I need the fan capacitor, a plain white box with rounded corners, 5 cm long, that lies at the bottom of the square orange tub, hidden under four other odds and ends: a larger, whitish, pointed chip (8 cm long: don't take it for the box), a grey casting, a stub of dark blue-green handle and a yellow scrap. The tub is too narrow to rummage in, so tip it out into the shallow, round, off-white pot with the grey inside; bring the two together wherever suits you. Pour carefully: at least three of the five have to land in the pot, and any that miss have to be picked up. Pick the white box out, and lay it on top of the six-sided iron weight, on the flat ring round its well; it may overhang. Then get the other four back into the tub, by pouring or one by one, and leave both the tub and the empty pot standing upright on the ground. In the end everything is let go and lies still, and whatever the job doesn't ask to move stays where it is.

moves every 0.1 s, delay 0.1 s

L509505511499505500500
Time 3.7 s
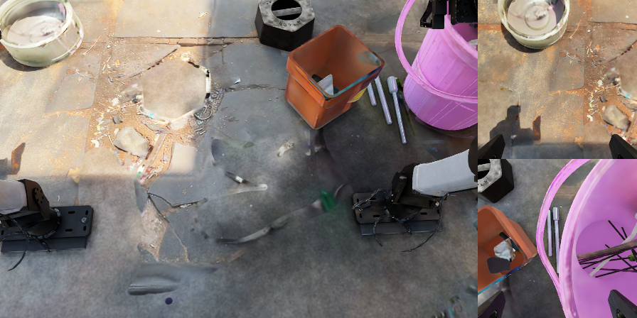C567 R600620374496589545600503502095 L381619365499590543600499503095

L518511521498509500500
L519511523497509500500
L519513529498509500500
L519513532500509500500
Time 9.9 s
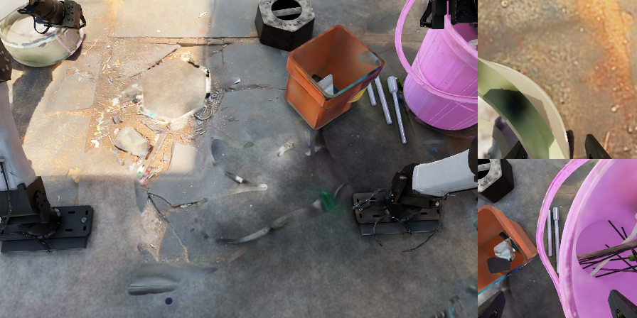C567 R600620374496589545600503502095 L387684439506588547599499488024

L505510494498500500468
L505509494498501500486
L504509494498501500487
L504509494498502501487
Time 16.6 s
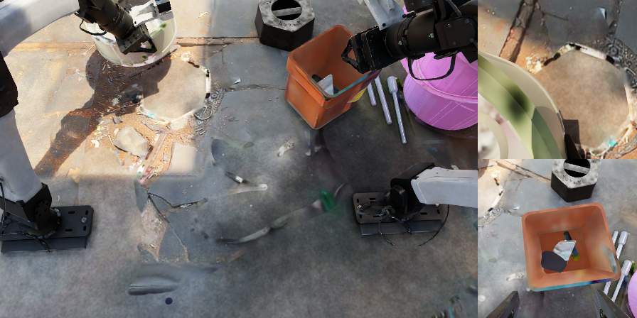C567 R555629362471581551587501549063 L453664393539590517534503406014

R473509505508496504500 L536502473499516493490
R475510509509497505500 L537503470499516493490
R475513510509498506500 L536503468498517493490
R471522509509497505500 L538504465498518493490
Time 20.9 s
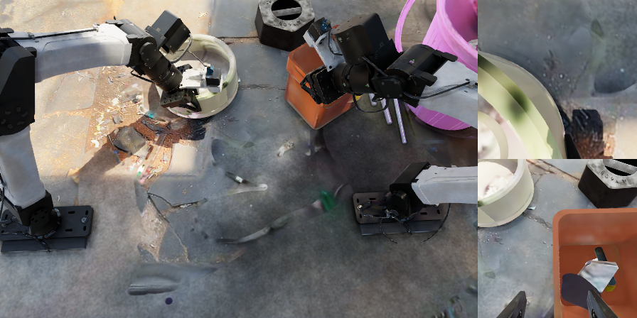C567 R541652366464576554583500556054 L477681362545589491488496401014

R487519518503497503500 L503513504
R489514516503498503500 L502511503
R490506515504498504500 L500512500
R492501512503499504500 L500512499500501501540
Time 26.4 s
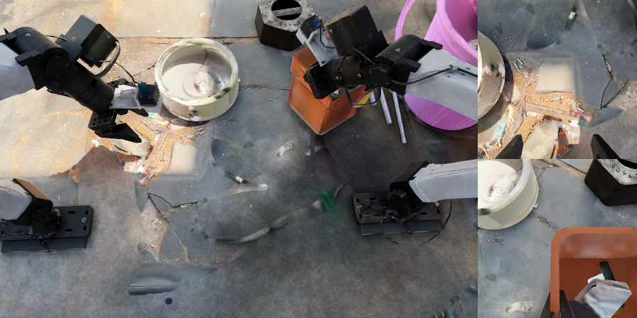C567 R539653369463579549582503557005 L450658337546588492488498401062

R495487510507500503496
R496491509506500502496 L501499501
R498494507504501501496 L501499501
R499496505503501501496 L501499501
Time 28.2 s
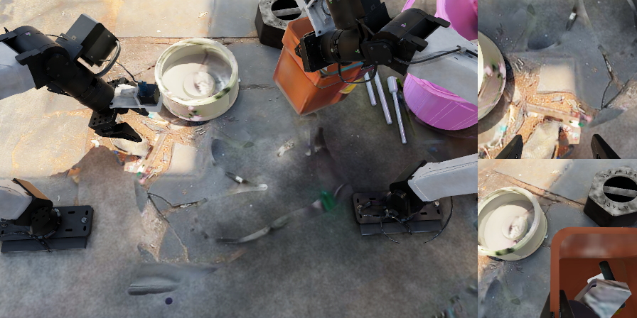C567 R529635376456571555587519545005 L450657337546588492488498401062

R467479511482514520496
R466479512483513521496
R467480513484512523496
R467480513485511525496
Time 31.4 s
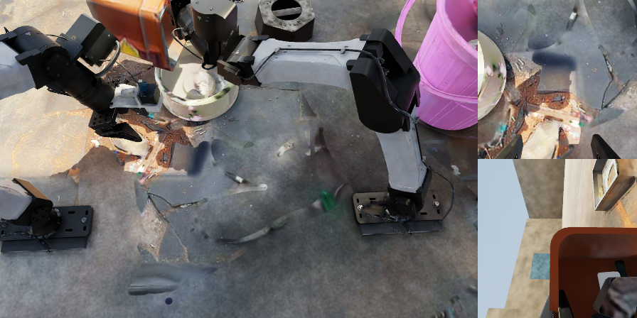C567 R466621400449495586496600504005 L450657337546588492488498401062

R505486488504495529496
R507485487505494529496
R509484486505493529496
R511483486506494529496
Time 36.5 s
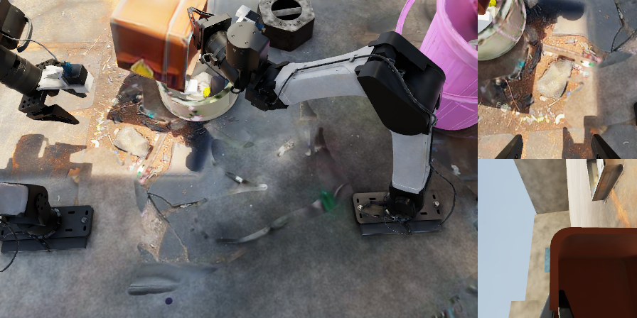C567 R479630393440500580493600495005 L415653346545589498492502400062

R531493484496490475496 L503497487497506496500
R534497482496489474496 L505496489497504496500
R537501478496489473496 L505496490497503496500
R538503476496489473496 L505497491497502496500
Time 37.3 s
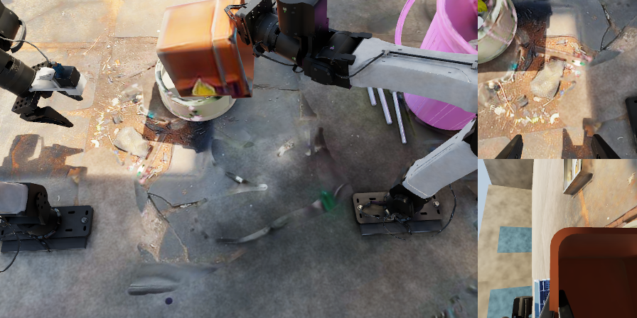C567 R500623382432529567532594492005 L416652343548587494487500401062

R533509474498492478496
R534507472499491478496
R533509473499492478496
R534509471501492476496
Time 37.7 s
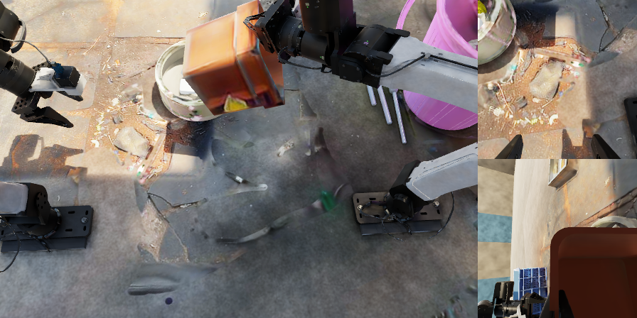C567 R509622374433540562548588495005 L416652343549587493487500401062

R534510469502492475496
R527509474502494478496
R524508472503495477496
R520506468505495475496
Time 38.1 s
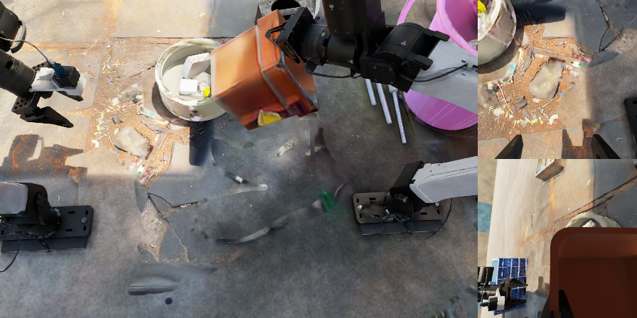C567 R517623367436549559560580499005 L416652343549587493487500401062

R515505463507496473496
R513502462509497473496
R508504463510498473496
R505508466511500473496
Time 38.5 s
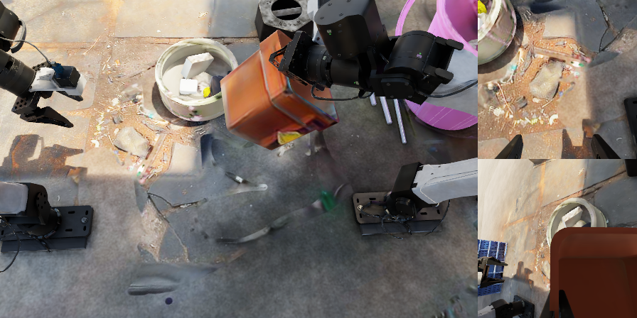C567 R516623352440558556574567510005 L416652343549587494487500401062

R507510479509502477496
R503515483509503478496
R500519483509503478496
R497518480509502477496
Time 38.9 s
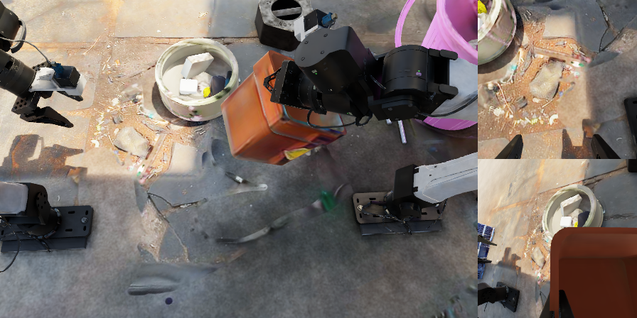C567 R513625341446562557582555518005 L416652343549587494487500401062

R492519475509500477496
R493519477509500477496
R494520478511500477496
R500517487511501479496
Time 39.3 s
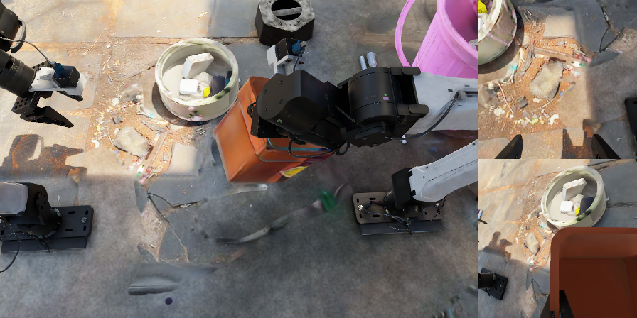C567 R504630329449567554586545525005 L416652343549587494487500401062

R501518488512500478496
R500518487513499477496
R495520483514498475496
R499519487513498476496
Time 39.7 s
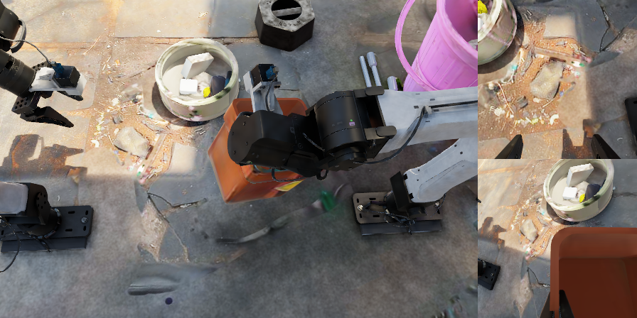C567 R498634320453571553588535530005 L416652343549587494487500401062

R501520488514498475496
R503520488516497473496
R501520486518496472496
R502521485519495469496
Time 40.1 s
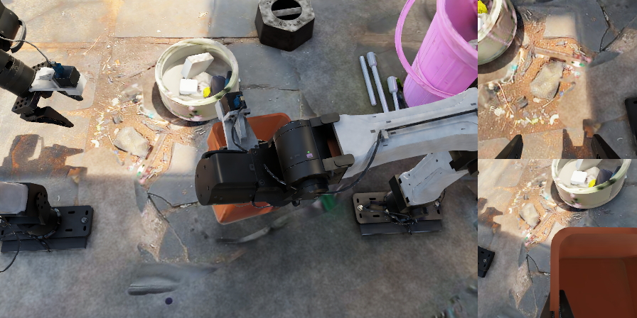C567 R490638310458574552590525536005 L416652343549587494487500401062

R507520489520495468496
R512516495521495468496
R520510505520497473496
R521505510519497477496
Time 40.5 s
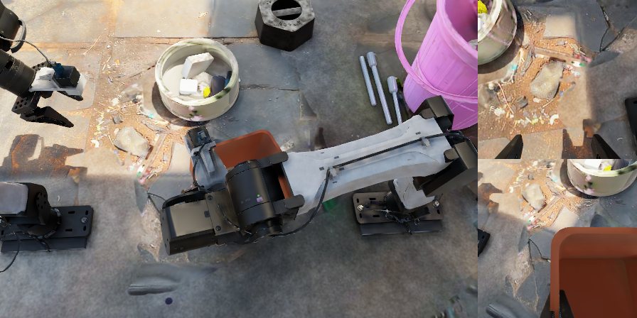C567 R483644301464577553590513542005 L416652343549587494487500401062

R520502513518498480496
R516500513517497482496
R514502511517497483496
R515505511517497483496
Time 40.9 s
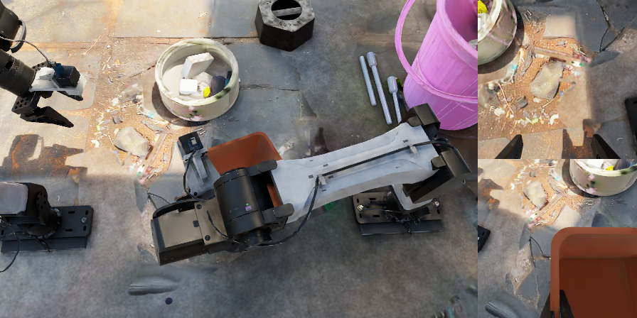C567 R481643299464577553590512542005 L416652343548587494487500401062

R514505511516497483496
R516505512517497483496
R516504513516497483496
R516503513516497484496
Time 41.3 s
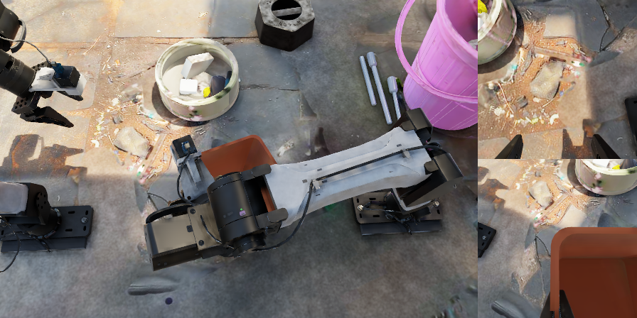C567 R479643298463577552589513543005 L416652343548587494487500401062

R517503514516497483496
R519505514517498483496
R521506515517498482496
R522508515517498482496
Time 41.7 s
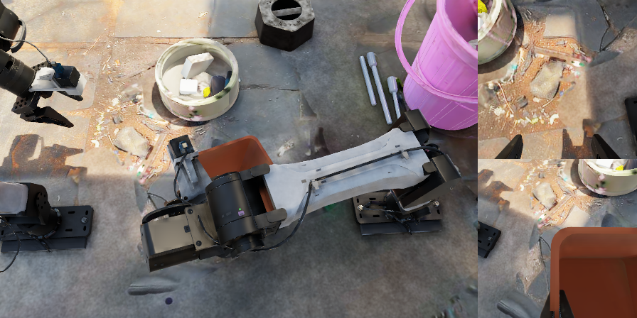C567 R478642298462577552589515543005 L416652343548587494487500401062

R522507516517498482496
R522506516517498482496
R522505516516498483496
R521502515514498485496
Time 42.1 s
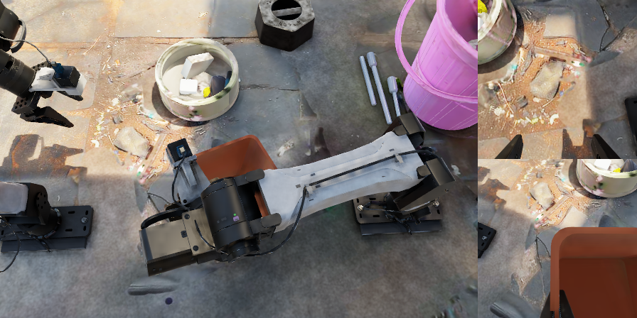C567 R478644298466576556589508544005 L416652343548587494487500401062

R520498514511499488496
R518497512508500490496
R516499509506500492496
R512500506503500493496
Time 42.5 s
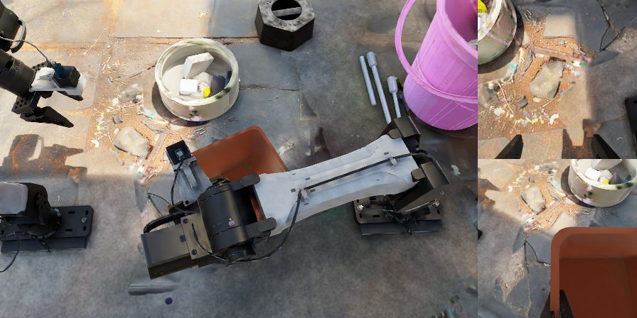C567 R481643301470573562589498546005 L416652343548587494487500401062

R509501503502500495496
R507501502501500497496
R504501501
hold
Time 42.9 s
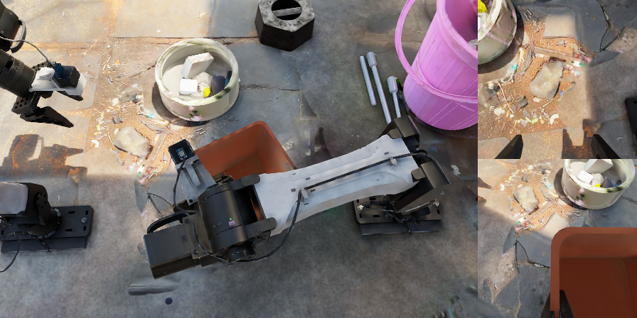C567 R483643301472573563589494546005 L416652343548587494487500401062

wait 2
R501515500
R501528500
R499533499
R496527498497500504496
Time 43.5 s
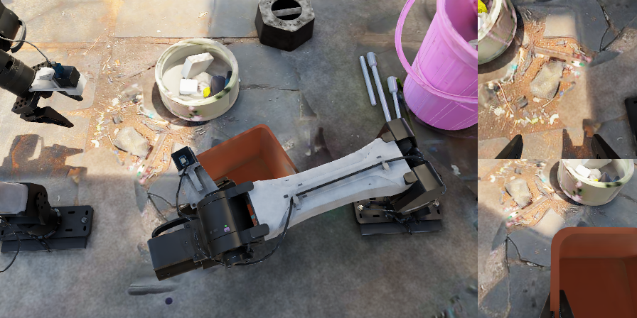C567 R485654302478573565588487545005 L416652343548587494487500401062

R492513496497500508496
R492505496496500508496
R493499496496500507540
R492499496497501506540
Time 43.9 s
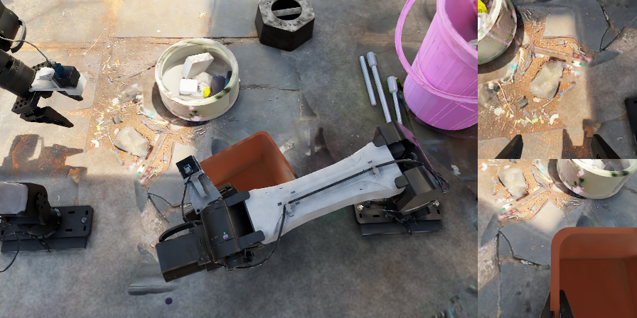C567 R485657303476572565588488546017 L416652343548587494487500401062

R493500495496501506540
R494502494494501505519
R494503493493501505513
R494504492493501505500
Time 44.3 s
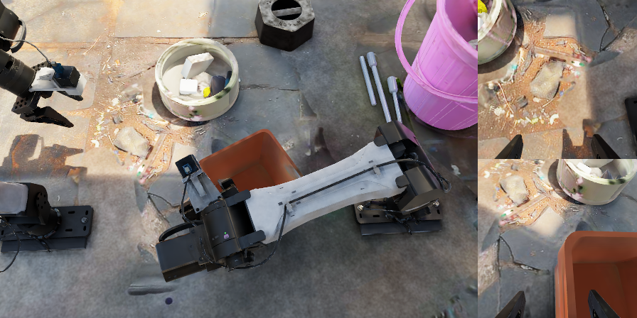C567 R484656303474570567588489546062 L416652343548587494487500401062

R496504493493501504500
R498505494494501502500
R500505495495501501500
R503491489496501500500
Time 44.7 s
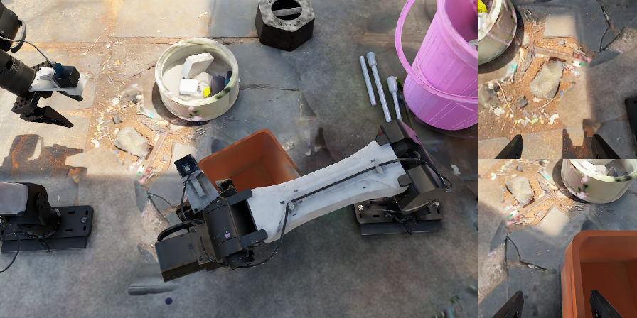C567 R483656302473572564589493546062 L416652343548587494487500401062

R506475484
R509456478
R513447475
R511456502498498493500
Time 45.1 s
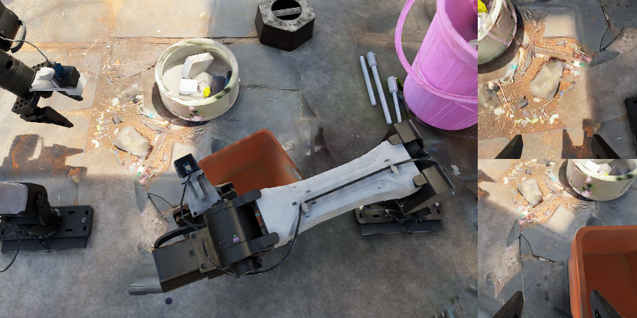C567 R483639294465573559588504547062 L416652343548587494487500401062

R507471529497497486500
R503490548496495482500
R498498554496493483500
R496505547495489484500
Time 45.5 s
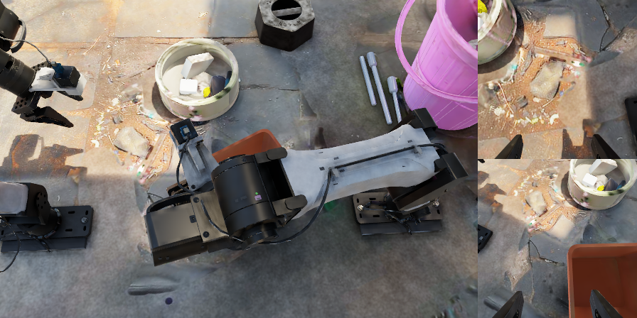C567 R483631308471579554588500547062 L416652343548587494487500401062

R493507540494486486500
R491504538493485490500
R489504540493485492500
R489503528495488495500
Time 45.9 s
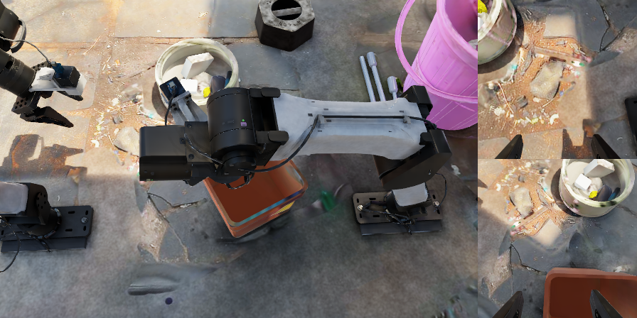C567 R483633320476585547584494554062 L416652343548587494487500401062

R488504527495487496494
R487508530495486496494
R486513536494485496500
R487512533495488497500
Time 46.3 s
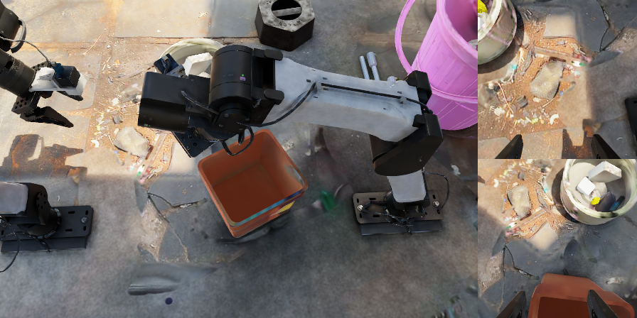C567 R482633332474589539578495563057 L416652343548587494487500401062

R486516533495487497500
R484520532495485497500
R483525536495483497500
R484522531496485497500
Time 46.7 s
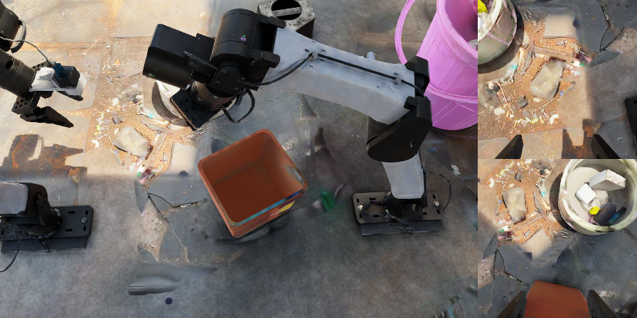C567 R481636343473591532571497570057 L416652343548587494487500401062

R485524533497485498495
R484525533497482498495
R484527538496481499500
R486525531497484499500
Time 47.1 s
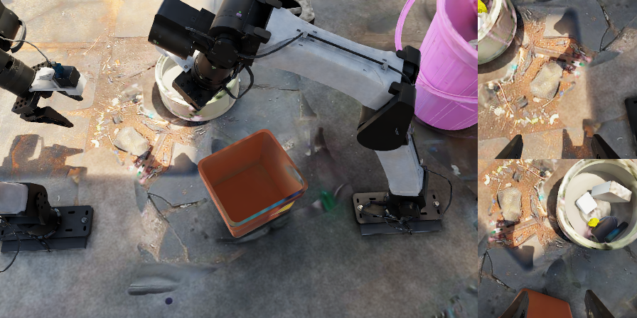C567 R480641353471593525562498578052 L416652343548587494487500401062

R487526534498483500500
R487525533498481502500
R486527538498479502500
R487527530498483501500
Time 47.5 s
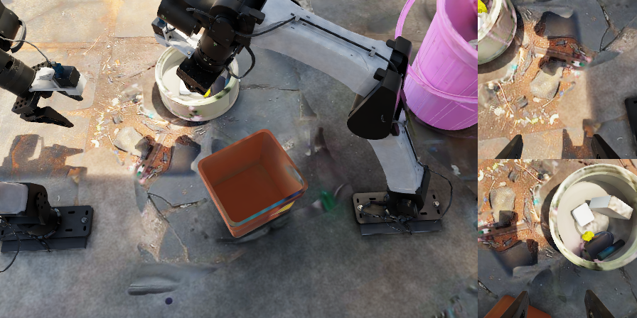C567 R479644362468593520552500585052 L416652343548587494487500401062

R490531532499483502500
R491530532500481503500
R491530535501480504500
R491528531501483504500
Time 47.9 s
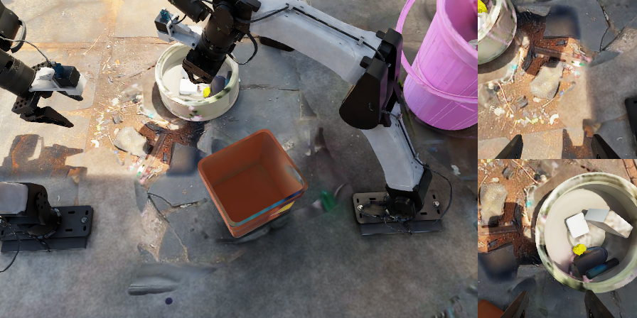C567 R479650372464592515540501591052 L416652343548587494487500401062

R492532527500485503500
R492533519500486502500
R492533515500487502500
R493532514499489502500
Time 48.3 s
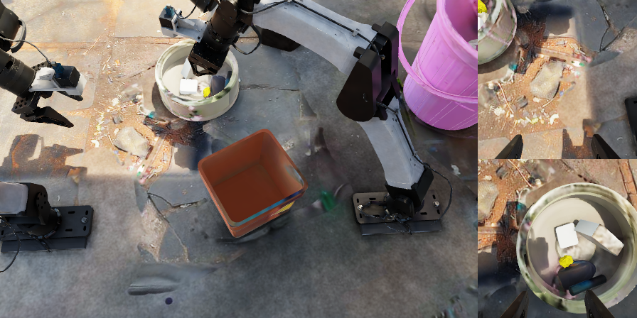C567 R479655378461591512531500595052 L416652343548587494487500401062

R494530514499491502500
R494526514499493502500
R495526512499494501500
R495525510499494501500
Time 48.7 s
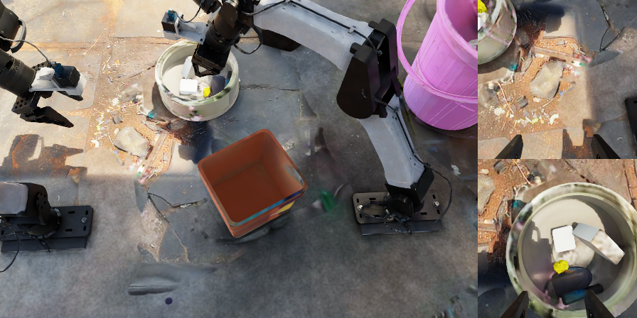C567 R479659381459590511525500597052 L416652343548587494487500401062

R496526510498494501500
R497527510498495501500
R497525509498496501500
R496523507498496500500
